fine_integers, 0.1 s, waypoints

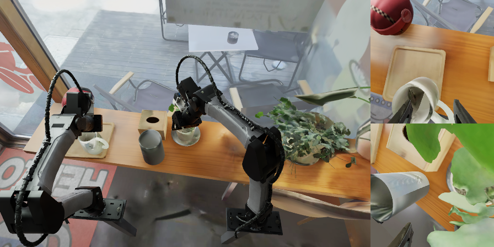R 300 6 178, 7 42 -91, 47 -81 -34, 52. L 285 354 187, 56 19 -81, 17 -98 -11, 52. Camera -170 -44 888, 57 3 -82, 7 -100 1
30032,567,17790,-26531,-6470,-2341,5168,28531,35424,18659,-28445,-1980,-8931,5153

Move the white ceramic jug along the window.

28482,2886,19145,-26511,-7277,-2809,5176,28341,37547,18254,-28055,-2056,-9931,5248
